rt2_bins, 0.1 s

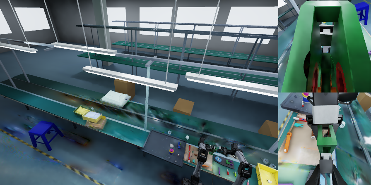R 403 -83 217, 27 78 -56, 94 -9 33, 22. L 424 -20 166, 9 -91 -40, -95 4 -31, 27. Camera -861 589 1754, 80 25 -54, 30 -95 0

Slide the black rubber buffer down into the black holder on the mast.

0 128 128 127 128 128 128 255 128 128 128 128 128 128 255
